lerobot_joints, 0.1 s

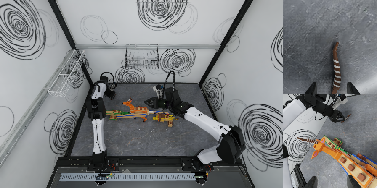R joints 35 85 68 -11 -25 33, 324 16 257, 40 81 -43, 49 -58 -64, 40. L joints 6 146 132 -60 8 32, 551 335 28, 27 -12 -95, -47 -88 -3, 39. Camera -126 65 886, 64 -1 -77, 0 -100 1
{"right_j1.pos": 35.0, "right_j2.pos": 84.9, "right_j3.pos": 67.9, "right_j4.pos": -10.7, "right_j5.pos": -25.0, "right_j6.pos": 33.0, "right_grip.pos": 43, "left_j1.pos": 5.5, "left_j2.pos": 146.2, "left_j3.pos": 131.6, "left_j4.pos": -60.4, "left_j5.pos": 7.8, "left_j6.pos": 32.3, "left_grip.pos": 42}

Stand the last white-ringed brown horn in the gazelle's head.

{"right_j1.pos": 35.0, "right_j2.pos": 84.9, "right_j3.pos": 67.9, "right_j4.pos": -10.7, "right_j5.pos": -25.0, "right_j6.pos": 33.0, "right_grip.pos": 45, "left_j1.pos": 5.1, "left_j2.pos": 147.5, "left_j3.pos": 131.5, "left_j4.pos": -60.2, "left_j5.pos": 9.0, "left_j6.pos": 31.6, "left_grip.pos": 43}
